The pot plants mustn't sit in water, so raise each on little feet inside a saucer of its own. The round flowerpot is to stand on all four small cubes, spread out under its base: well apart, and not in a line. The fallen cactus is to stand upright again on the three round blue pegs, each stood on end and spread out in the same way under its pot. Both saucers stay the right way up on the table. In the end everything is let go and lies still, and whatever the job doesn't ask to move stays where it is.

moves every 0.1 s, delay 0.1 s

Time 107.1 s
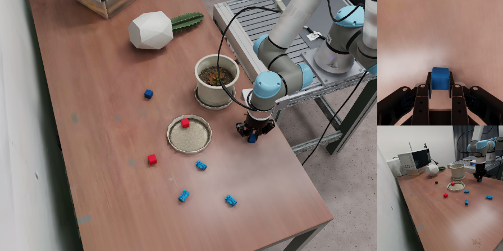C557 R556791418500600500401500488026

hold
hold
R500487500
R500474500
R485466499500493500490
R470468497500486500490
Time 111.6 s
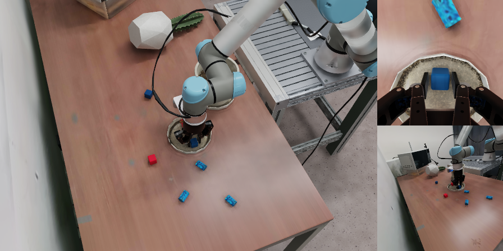C557 R503791413500600500406500465038

R500468500500504500517
R499472499500508501517
R499484499500507501517
R498491499500503501505
R498497500
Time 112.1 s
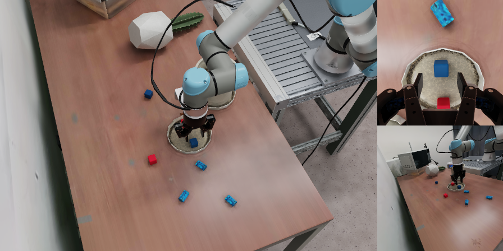C557 R504781413500600500404500471055

R499497500
R499498500
R499498500
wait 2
R484500513500506500500
R446503549500522500500
R405507598500541499500
R427508579500532499500
R428509596500535500500
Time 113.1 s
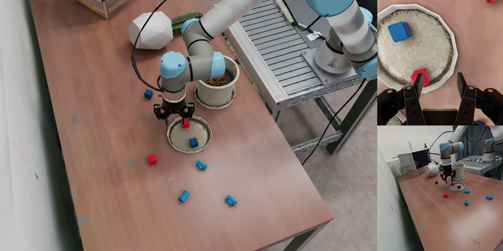C557 R482781433500600500400500502055

R436510604500535500500
R445508593500531500500
R474507555500517499500
R492504519500506499500
R493503515500505500500
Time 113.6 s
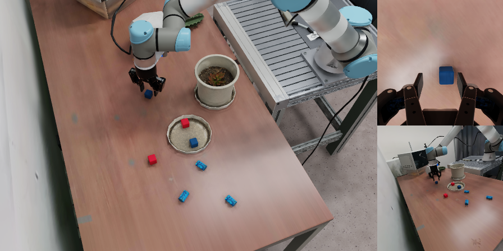C557 R460784467500600500409500541055

R501502500
R501502499
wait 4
R500505500
R500510500
R500514500
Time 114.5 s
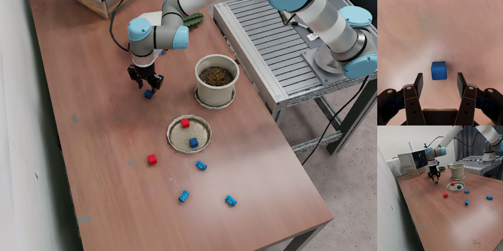C557 R459785469499600500410499543055

R501516500
R501514500
R501513500
R501510500
R501508500
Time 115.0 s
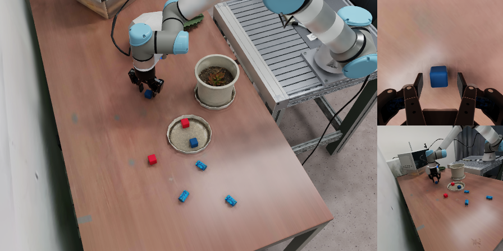C557 R459790469500600500410499543055

R501505500500500499460
R500503500500500499460
R500502500500500500460
R499501500500500500460
R500501500500500500473
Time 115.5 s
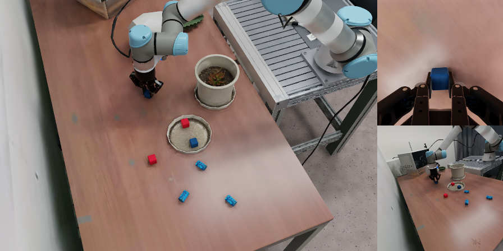C557 R459791469500600500410500543026

R501501500500500499473
R501501500500500500473
hold
hold
hold
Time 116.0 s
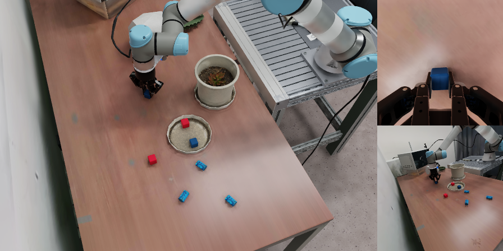C557 R459791469500600500410500543026

hold
R501488500
R501475500
R514462488500508500490
R526459477500516500490
R538458467500522500490
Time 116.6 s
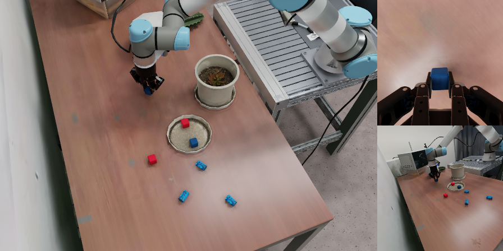C557 R464781465500600500414500551026

R538458467500522500490
R538457466500522501490
R539458467500522500490
R537460468500522500490
R535462470500521500490
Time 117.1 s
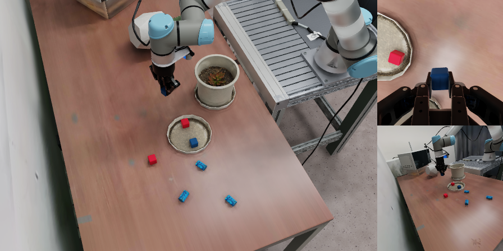C557 R480765452500600500435500576026

R521476482500513501490
R509489493500505500490
hold
hold
hold
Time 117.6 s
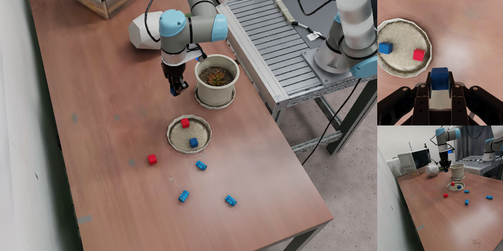C557 R487757446500600500446500584026

hold
R505507494500502500490
R519528478500506500490
R540553460500511500490
R555566451500514500490
R558561455500514500490
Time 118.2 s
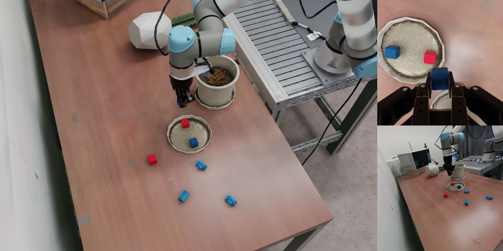C557 R499772435500600500456500590026

R544542470500510500490
R522520486500505500490
R506505497
hold
hold
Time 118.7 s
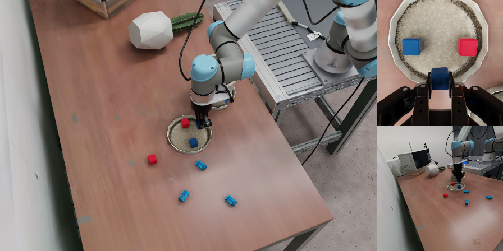C557 R509782427500600500465500594026

hold
R501505500
R501511500
R501515500
R500515499
R500513499
R500513500
R500509500
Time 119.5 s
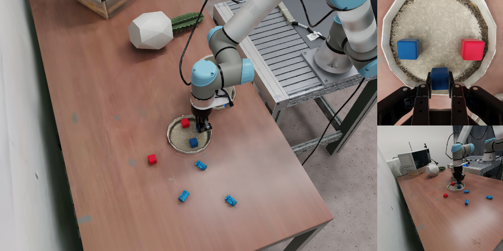C557 R509789427500600500465500594026

R501508500
R500504500500500500514
R500502500500500500512
R500500500500500500512
R500500500500500500508
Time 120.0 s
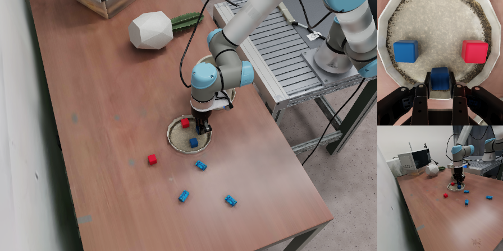C557 R510791427500600500465500594034

hold
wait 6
R500487500
R500474500
R486463491500501500506
R471463483500501500506
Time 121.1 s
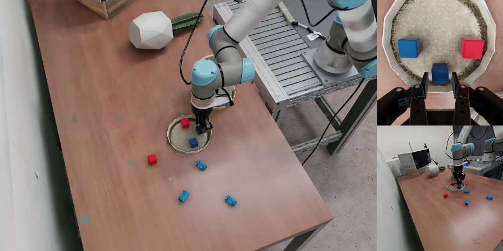C557 R510785427500600500465500594038

R460463476500502500512
R462466477500502500506
R463467477500502500511
R466469478500502500505
R479481486500501500505
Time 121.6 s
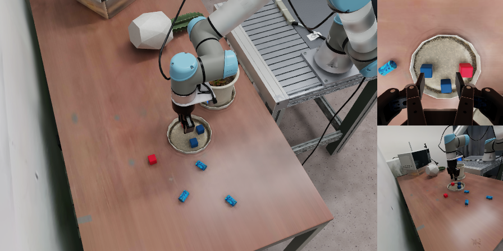C557 R493769417500600500468500595053

R491492494
hold
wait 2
R493505497
R477516487
R458532476
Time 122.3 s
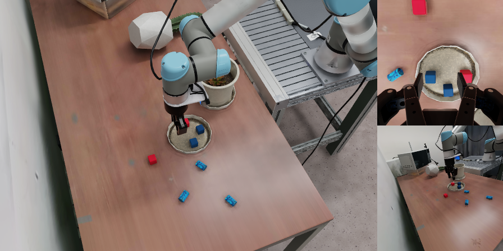C557 R488767414500600500468500595055

R449544468
R454547470
R469535478
R486518490
R497504497
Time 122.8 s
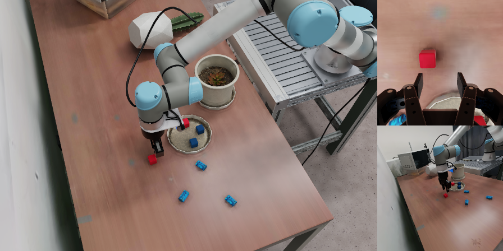C557 R470784402500600500468500595055

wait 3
R498501496
R495502491
R493505488
R494506488
R495510491
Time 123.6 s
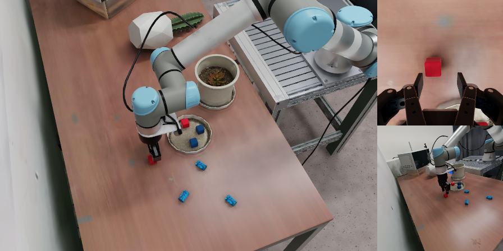C557 R468785399500600500468500595055

R496512492
R498514496
R499512498
R500510500
R500508500
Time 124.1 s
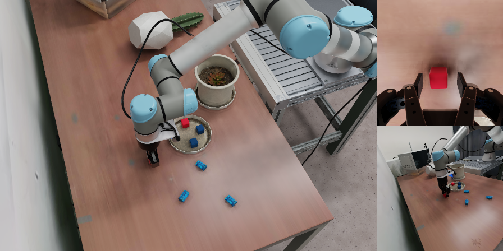C557 R467790397500600500468500595055

R500505500500500500460
R500502500500500500460
R500500500500500500460
R500501500500500500460
R500501500500500500473
